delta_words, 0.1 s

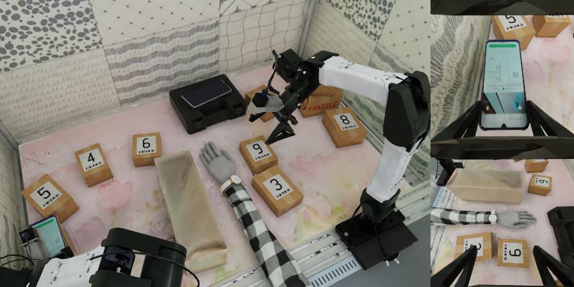R 132 721 622, -64 71 -31, -42 1 91, 91. L -393 820 279, -33 74 59, 87 -2 50, 74. Camera 909, 0 78 62, 100 0 0

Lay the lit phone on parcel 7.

R tipaway 0 open 1 L left 2 down 8 tipaway 0 close 40
